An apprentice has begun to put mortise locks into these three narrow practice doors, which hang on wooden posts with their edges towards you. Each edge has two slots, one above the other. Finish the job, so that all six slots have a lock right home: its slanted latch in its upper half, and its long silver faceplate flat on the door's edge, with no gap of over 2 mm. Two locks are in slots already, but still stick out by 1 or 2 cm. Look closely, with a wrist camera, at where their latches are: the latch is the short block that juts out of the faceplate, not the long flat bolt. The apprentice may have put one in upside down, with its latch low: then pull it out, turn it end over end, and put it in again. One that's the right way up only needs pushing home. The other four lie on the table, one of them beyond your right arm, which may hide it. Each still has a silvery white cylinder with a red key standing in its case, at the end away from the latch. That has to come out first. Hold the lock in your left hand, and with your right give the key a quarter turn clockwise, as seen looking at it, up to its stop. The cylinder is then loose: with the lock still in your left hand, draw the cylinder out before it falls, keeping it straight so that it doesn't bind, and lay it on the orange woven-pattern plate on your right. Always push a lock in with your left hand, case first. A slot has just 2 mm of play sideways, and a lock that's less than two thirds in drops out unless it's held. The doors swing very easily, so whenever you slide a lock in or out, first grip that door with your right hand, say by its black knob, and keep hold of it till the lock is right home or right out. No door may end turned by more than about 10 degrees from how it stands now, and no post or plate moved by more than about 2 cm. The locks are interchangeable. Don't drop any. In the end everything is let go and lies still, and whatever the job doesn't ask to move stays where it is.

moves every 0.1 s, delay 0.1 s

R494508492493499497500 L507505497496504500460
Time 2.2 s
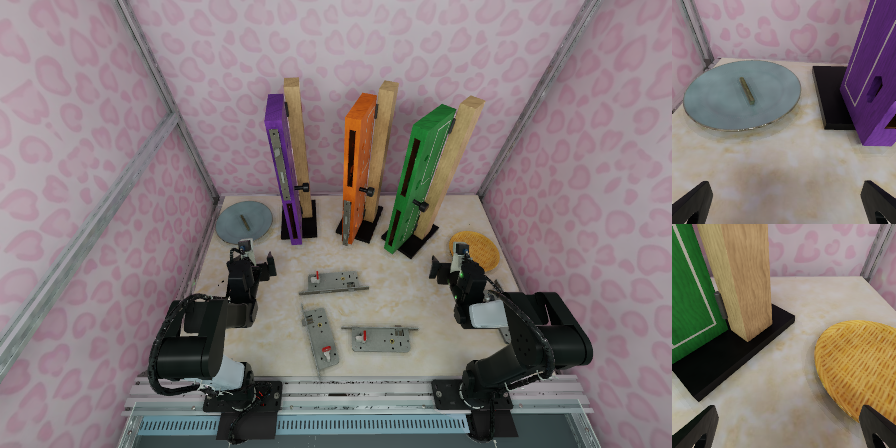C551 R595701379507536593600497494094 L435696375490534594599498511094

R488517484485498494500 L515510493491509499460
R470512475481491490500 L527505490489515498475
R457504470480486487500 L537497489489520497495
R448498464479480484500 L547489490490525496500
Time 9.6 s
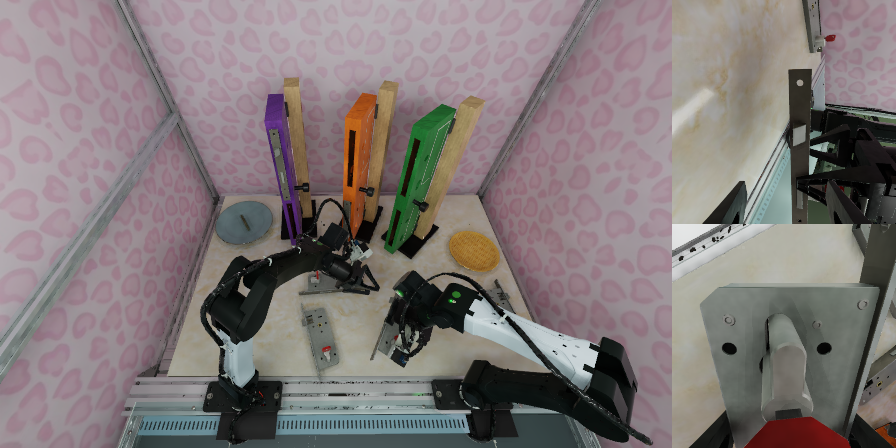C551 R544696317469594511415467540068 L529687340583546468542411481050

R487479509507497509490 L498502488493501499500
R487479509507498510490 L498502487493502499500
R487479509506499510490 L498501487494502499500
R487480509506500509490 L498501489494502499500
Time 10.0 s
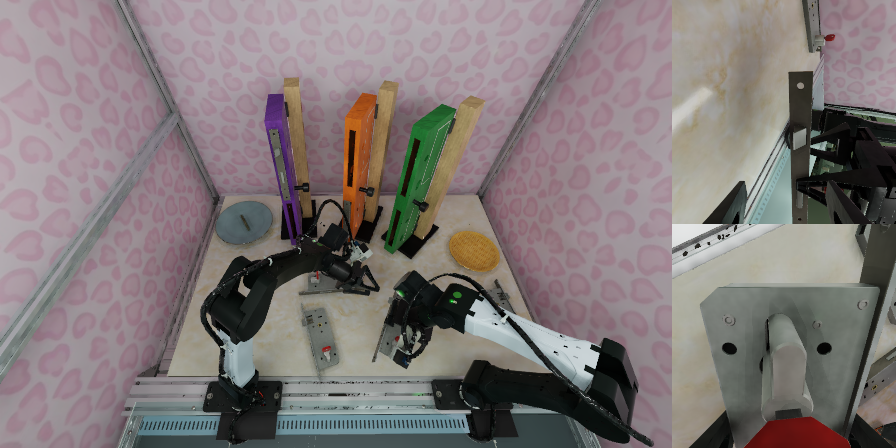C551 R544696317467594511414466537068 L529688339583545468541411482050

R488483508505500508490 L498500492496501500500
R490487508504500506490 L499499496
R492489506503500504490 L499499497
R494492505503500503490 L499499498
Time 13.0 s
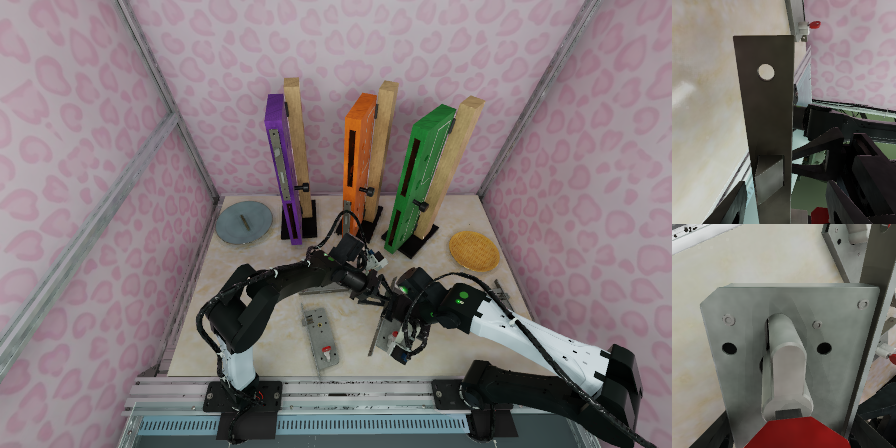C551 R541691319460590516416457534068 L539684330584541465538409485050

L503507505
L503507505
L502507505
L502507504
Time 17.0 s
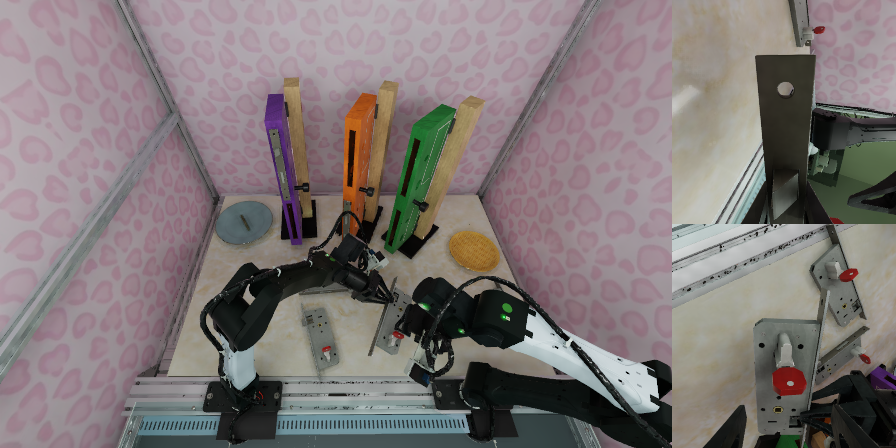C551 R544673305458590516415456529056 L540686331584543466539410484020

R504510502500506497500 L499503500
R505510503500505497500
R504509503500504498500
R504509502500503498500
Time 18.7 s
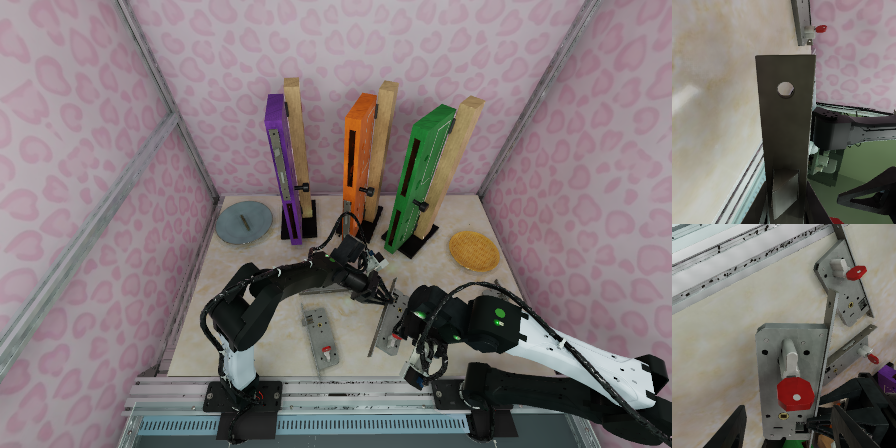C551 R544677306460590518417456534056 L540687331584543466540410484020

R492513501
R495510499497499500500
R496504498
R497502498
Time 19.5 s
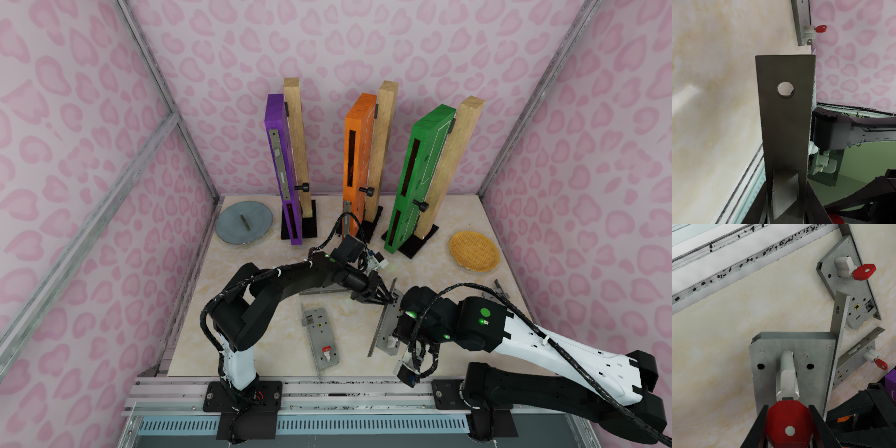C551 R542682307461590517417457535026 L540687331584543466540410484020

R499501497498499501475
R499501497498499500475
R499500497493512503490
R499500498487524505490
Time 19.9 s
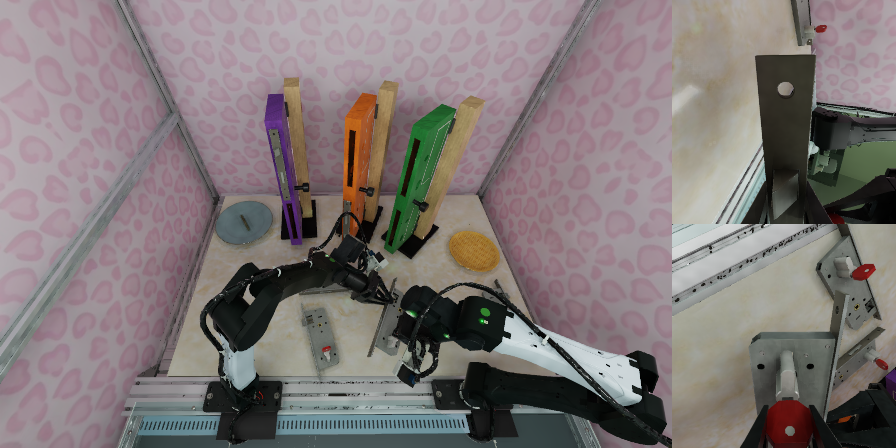C551 R542682307461590517417457536026 L540687331584543466540410484020

R499500498479542508490
R499500498474555511490
R498500497470564512490
R498500498468569513490
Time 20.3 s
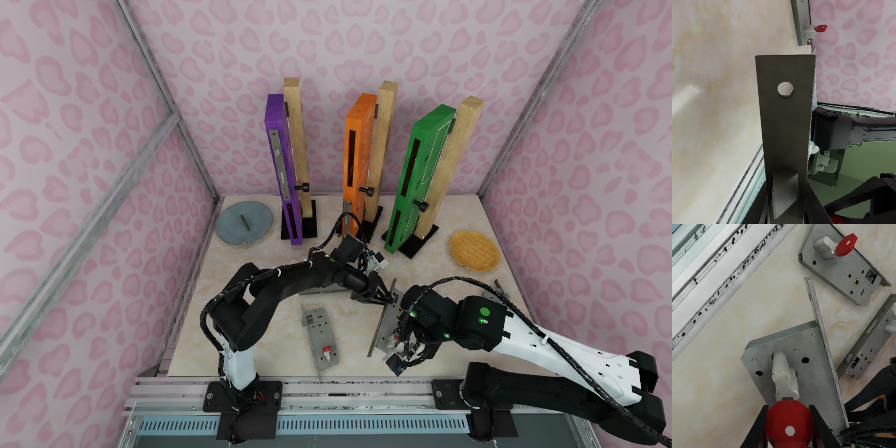C551 R542682307461591517440462570026 L540687331584543466540410484020

R498499498468569513490
R498499499469568513490
R497499498473559512490
R497498499477551510490
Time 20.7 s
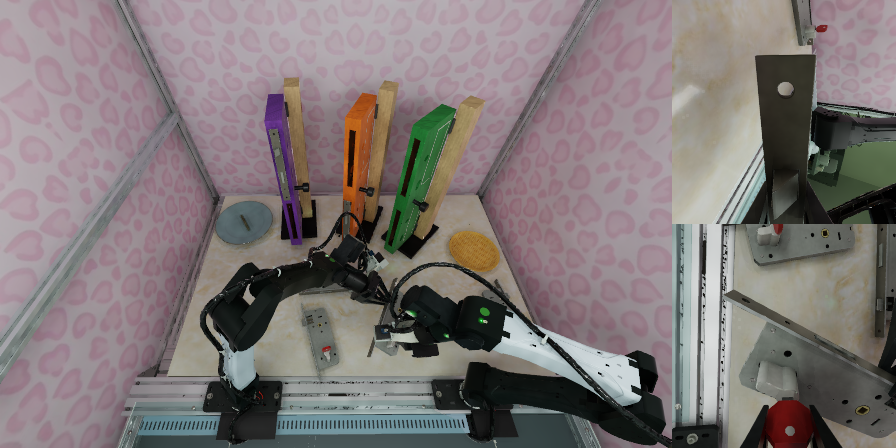C551 R542682306463591516500483599026 L540687331584543466540410484020

R497498499483539508490
R497498500487530507490
R497497500492519505490
R498497501496511504490
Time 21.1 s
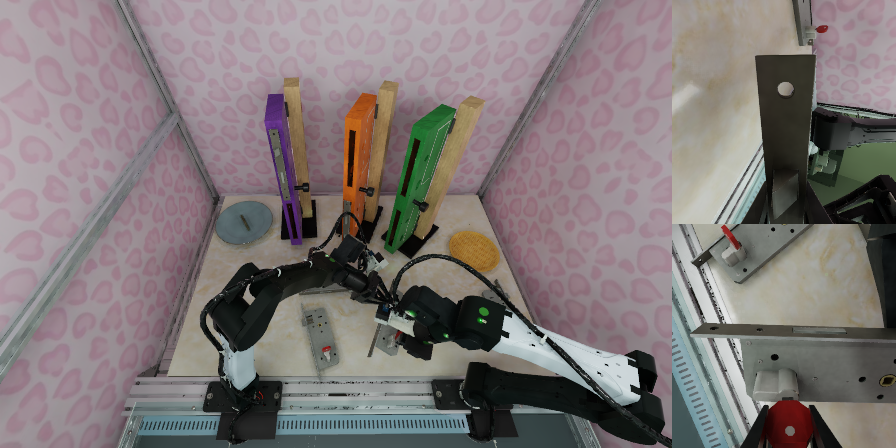C551 R542683306463592515538500593026 L540687331584543466540410485020

R497497500498506503490
R497497500499503502490
R497496500501499502490
R498495500502496501490
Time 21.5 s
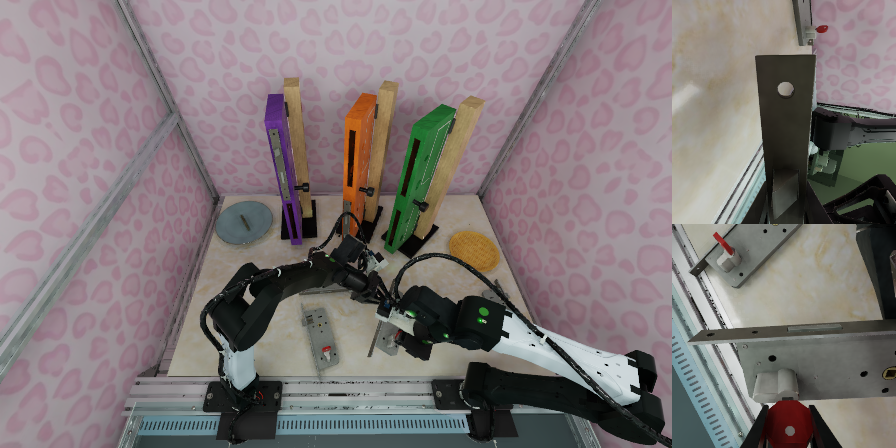C551 R542683306463592514543503590026 L540687331584543466540410485020

R500492499502496501490
R501489499502496501490
R502485498502497501490
R504482497502497501490
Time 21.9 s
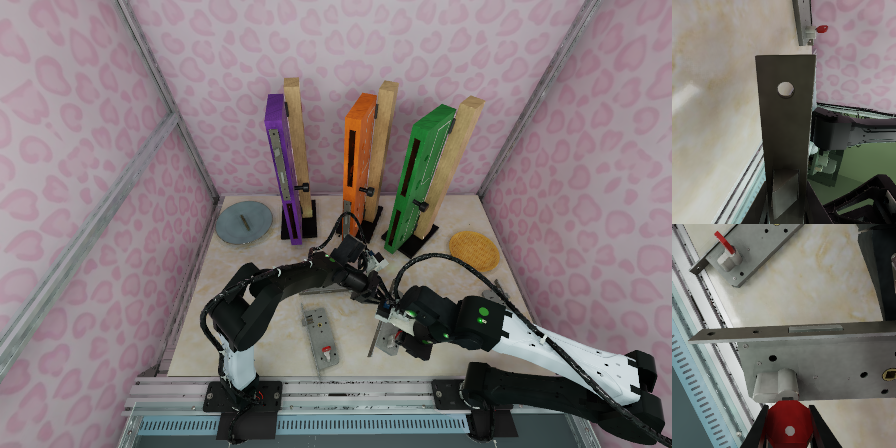C551 R542682306463592514542502591026 L540687331584543466540410485020

R505479497
R507477496
R505480497
R503484498
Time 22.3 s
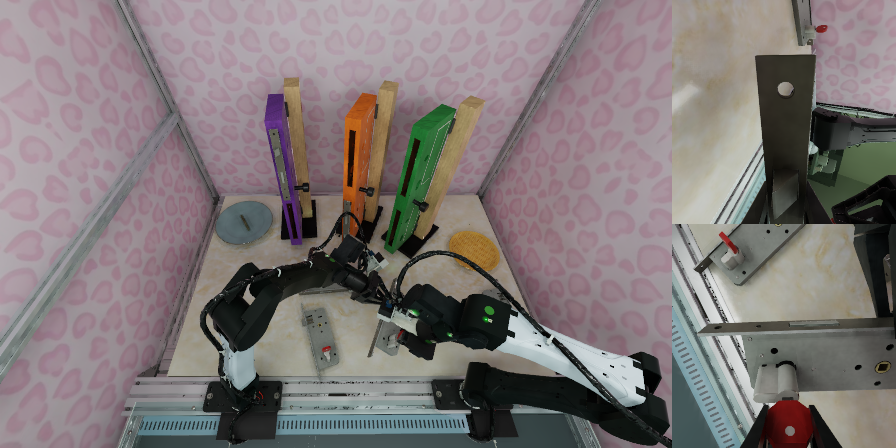C551 R543679306464592514541502591026 L540687331584543466540410485020

R502488498
R501489499
R501489499
R501489499
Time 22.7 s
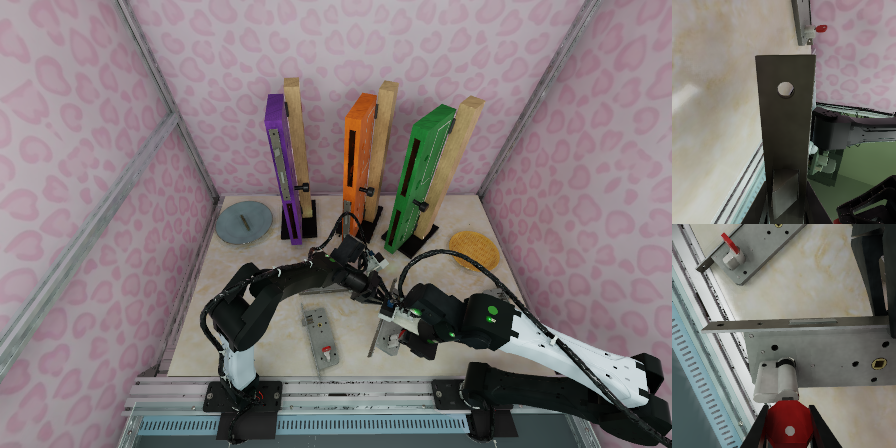C551 R543678305463592514541502591026 L540687331584543466540410485020

R501491499
R499493502
R498496503
R497497503
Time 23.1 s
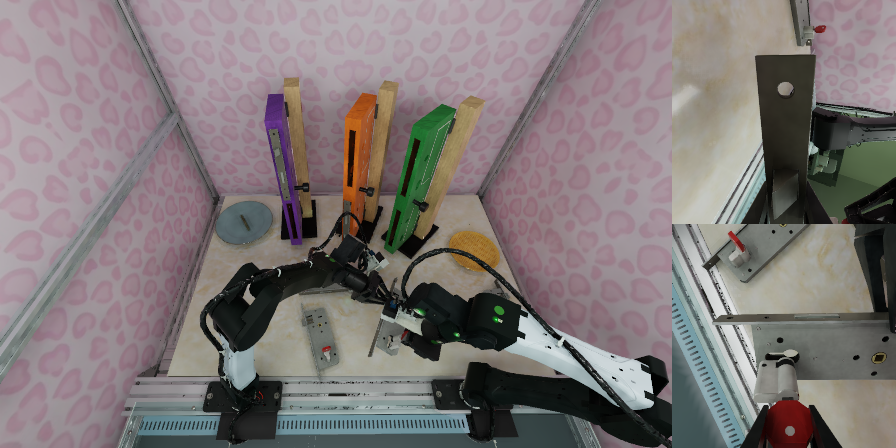C551 R544677304463592513540502592026 L540687331584543466539410484020

R497498503
R497498503
R498499503
R498499503
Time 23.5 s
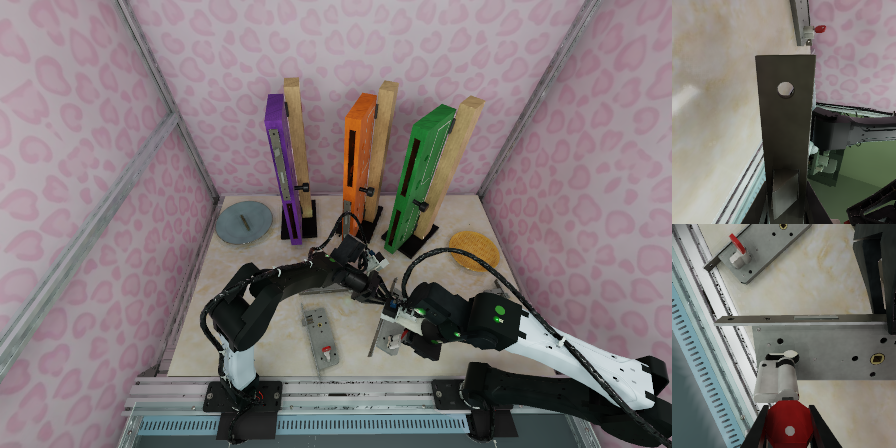C551 R544676304463592514539502592026 L540687331584543466539410484020

R498500503
R498500502
R499500502
hold
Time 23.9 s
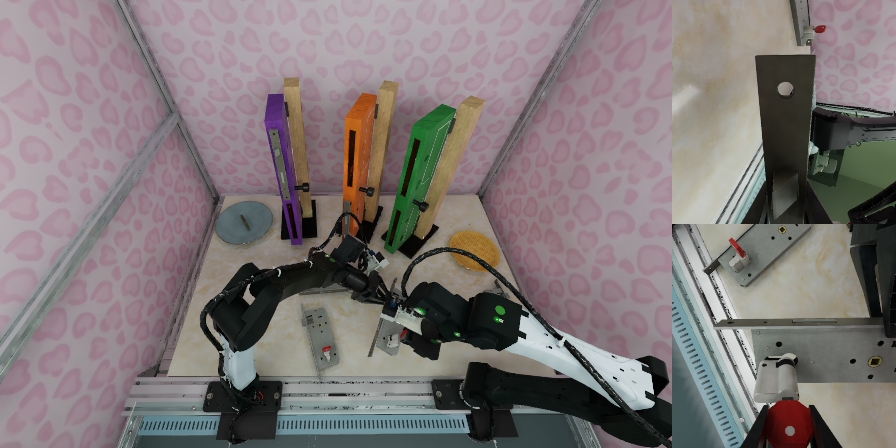C551 R543676305462591515540502592026 L540687331584543466539409484020

hold
hold
hold
R508498496498499497490
R516495493498498494490
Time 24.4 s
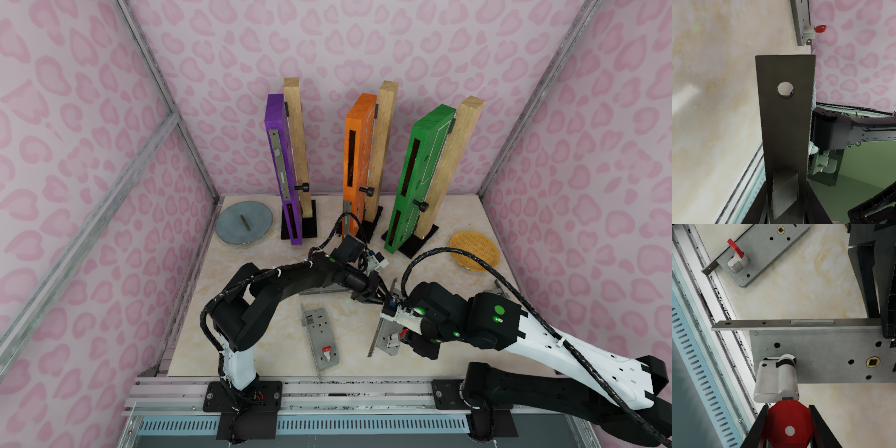C551 R543676305462591515540501592026 L540687331584543466540410484020

R531485500500492488490
R546479509503486483490
R555478529506481479490
R558482539507475476490
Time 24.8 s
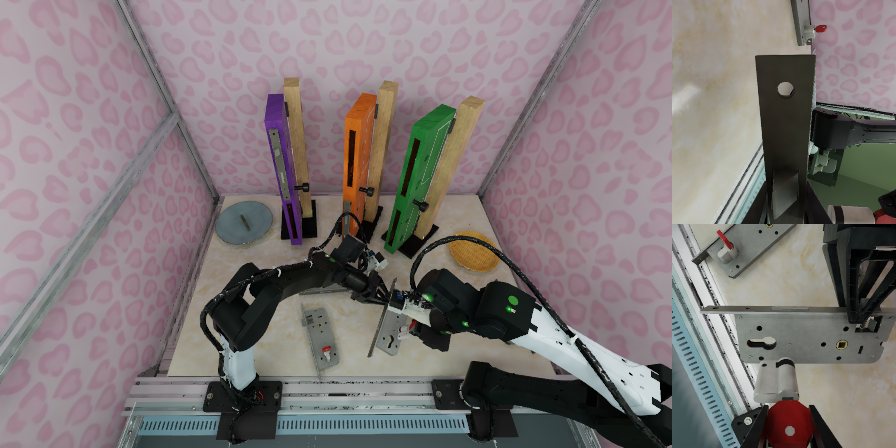C551 R550669310468593518537495593026 L540687331584543466540410484020

R557494551504472475490
R553501557502469477490
R553512559498471481490
R552516558496472484490
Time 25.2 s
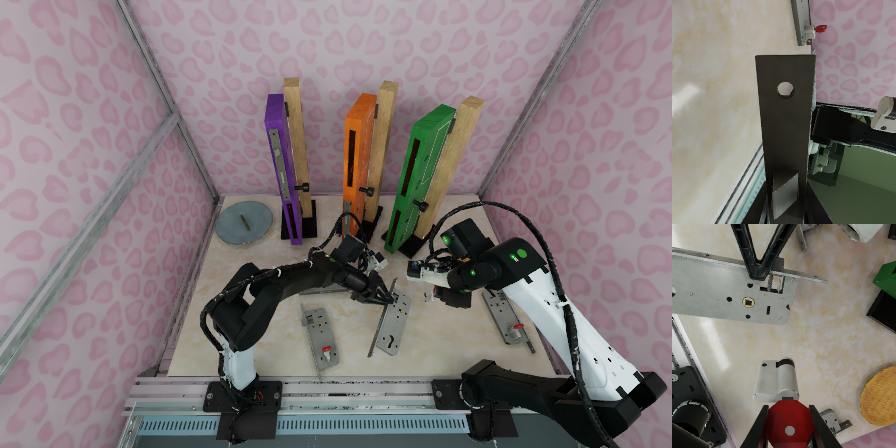C551 R568665332485597522522482596026 L540687331584543466540410484020

R553519556494476488490
R552522556494480491490
R553526552493485494490
R554528548492489495490
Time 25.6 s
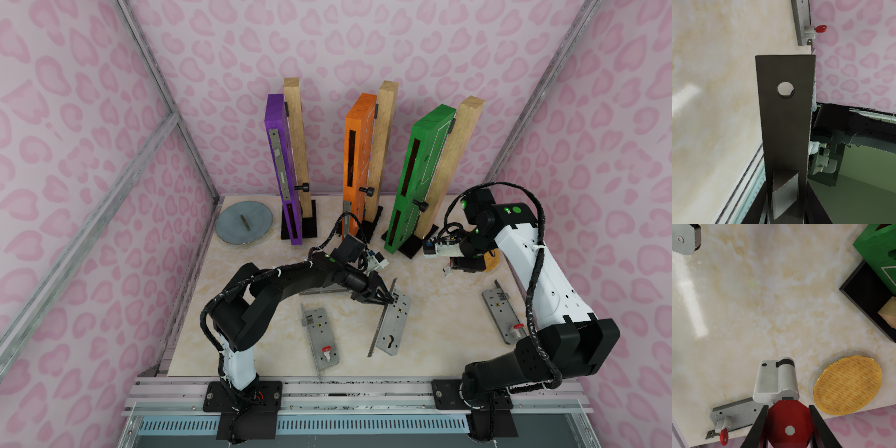C551 R586671355495599516506484599026 L540687331584543466540410484020

R553531544490494497490
R553533540489499498490
R551538537487504498490
R549541535486509499490
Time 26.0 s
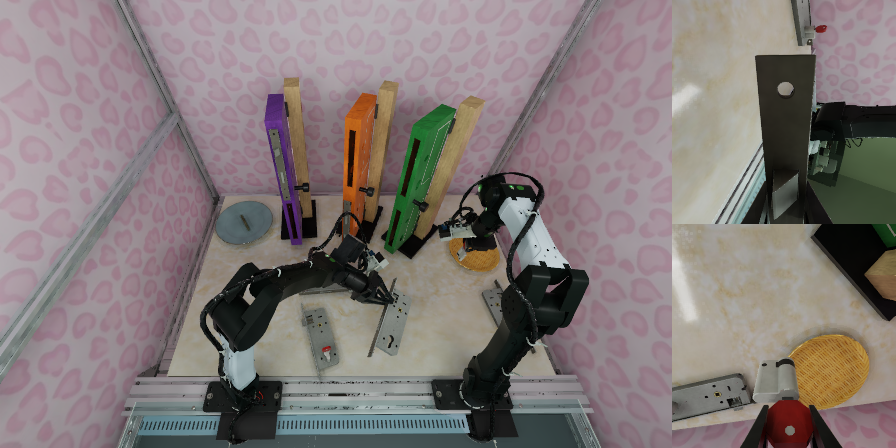C551 R604680375498599512505488599026 L540687331584543466540410484020

R541544543490513499490
R535546548493517499490
R520541529494513500490
R509535510494509501490
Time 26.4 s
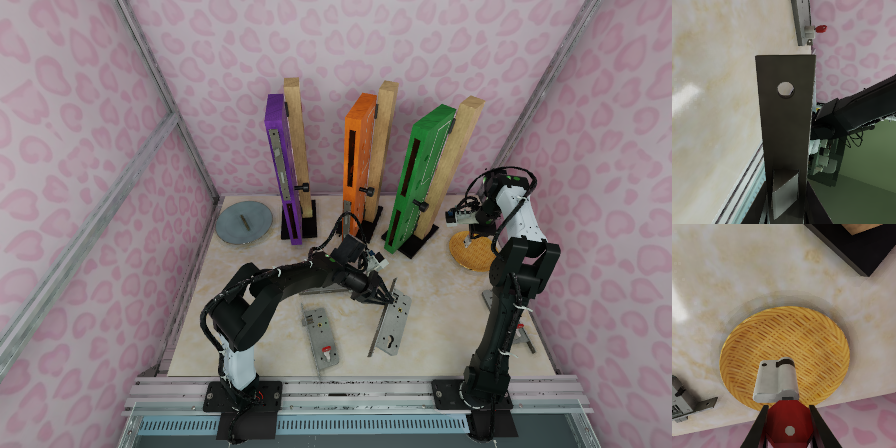C551 R618694397503599511516489598026 L540687331584543466540410484020

R501528487491505502490
R499525482491503502490
R498526477490502503490
R497522475489502503490
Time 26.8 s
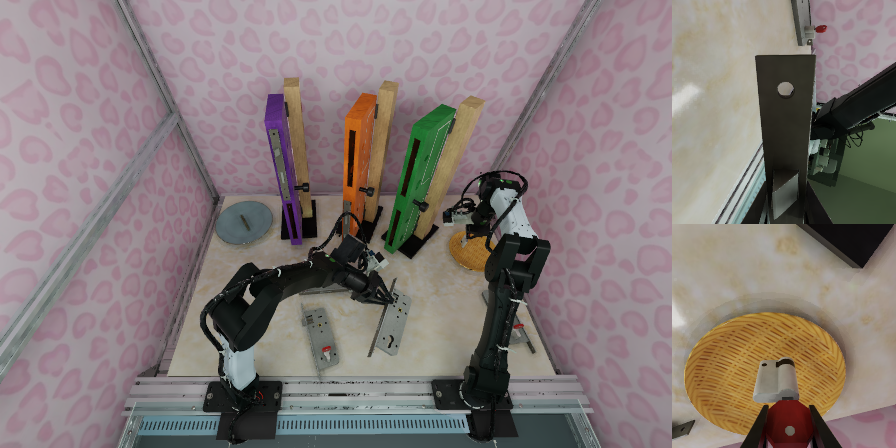C551 R619703400503599510521490597026 L540687331584543466540410484020

R498513478491502502490
R499505481493502502490
R499504481493502502490
R498503480492502502490
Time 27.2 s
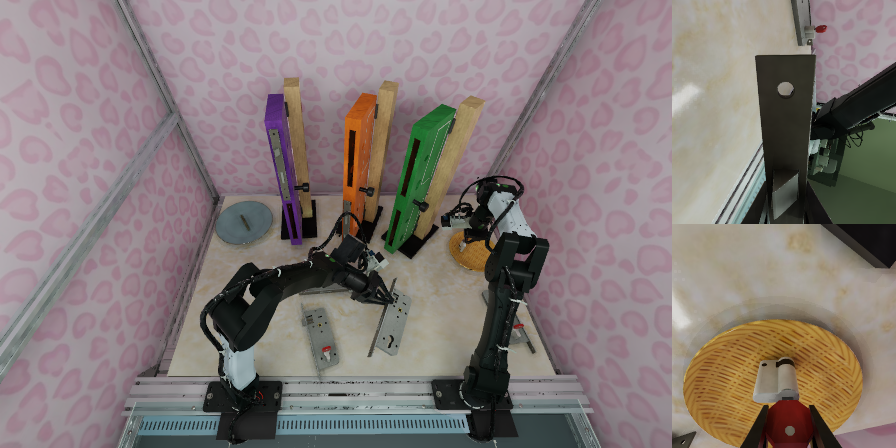C551 R619706399503600508521492597026 L540687331584543466540410484020

R498502480492501502490
R498502480492501502490
R499502481493501502490
R499500485494501501490
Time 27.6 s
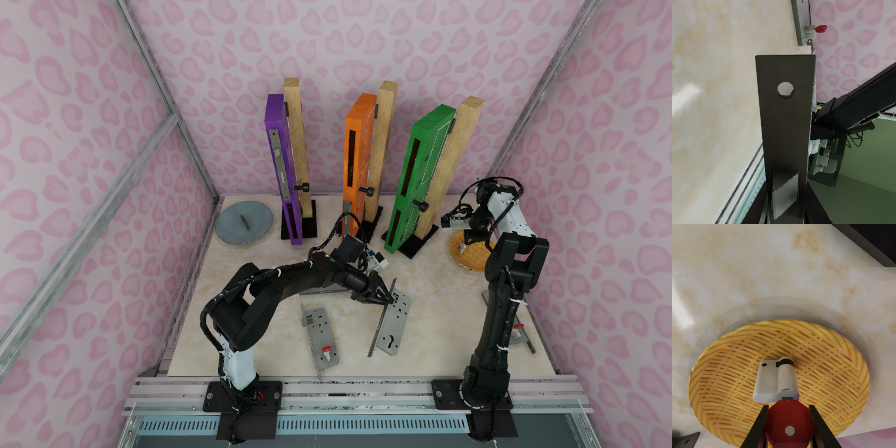C551 R619707398502600505522495597026 L540687331584543466540410484020

R499498490497501501490
R498498492
R498498495
R499498498
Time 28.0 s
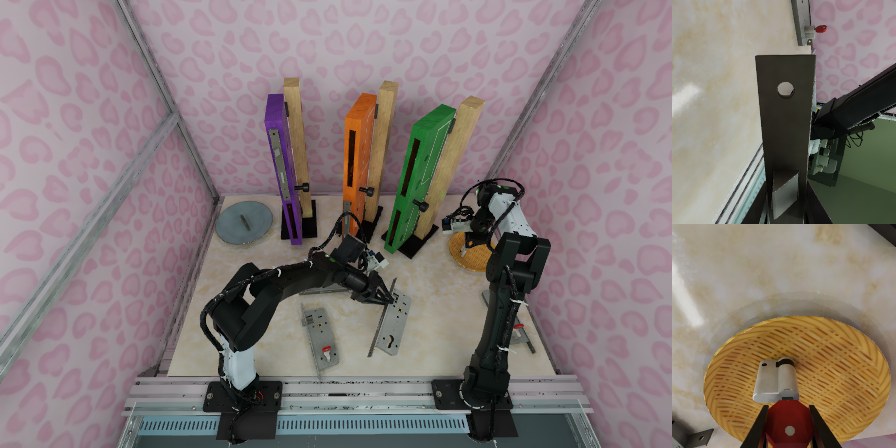C551 R619707394501600501523499597026 L540687331584543466540410484020

R499498501
R500498503
R500498504
R500498504
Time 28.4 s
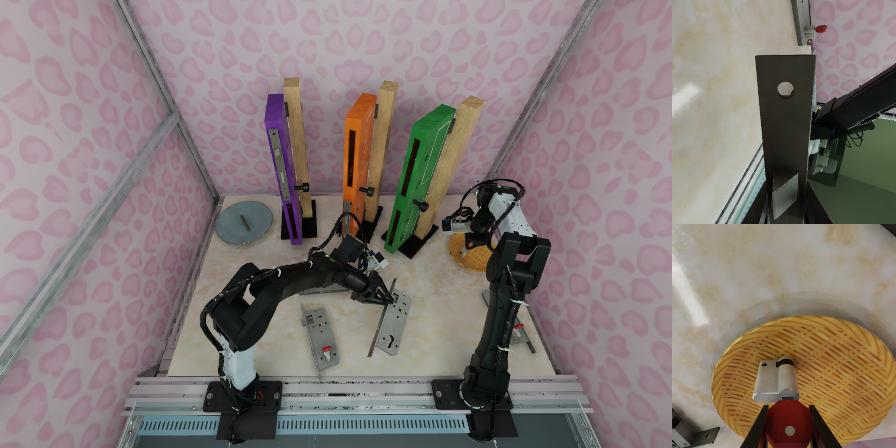C551 R619707393501600500523500597026 L540687331584543466540410484020

R500498504
R500498504
R500498504
R500498504
R500498503
R500498502
R500498502
R500498501
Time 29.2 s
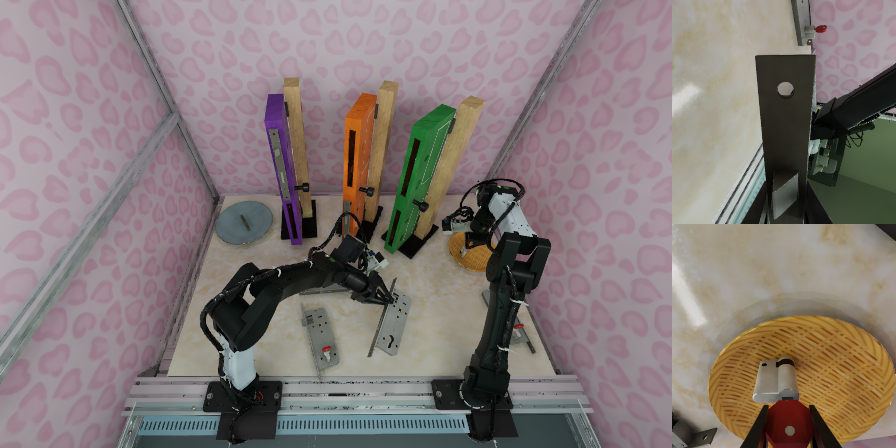C551 R619707394501600501523499597026 L540687331584543466540410484020

R500498501
R500498501
R500499501500500500519
R500498501500500500519
R499498501500500500517
hold
